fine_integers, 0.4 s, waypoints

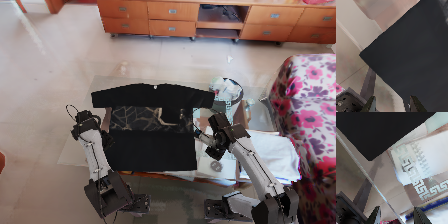R 213 -144 163, 15 7 -99, 85 -52 9, 41. L 195 344 155, 14 1 -99, 81 -58 11, 41. Camera -135 38 975, 56 4 -83, 7 -100 0
21253,-14391,16316,27093,15383,2505,4090,19472,34384,15516,27422,14101,2015,4126

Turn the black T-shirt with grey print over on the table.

18262,-8420,7818,21916,22445,207,4006,15548,37751,7775,23285,20920,187,3978
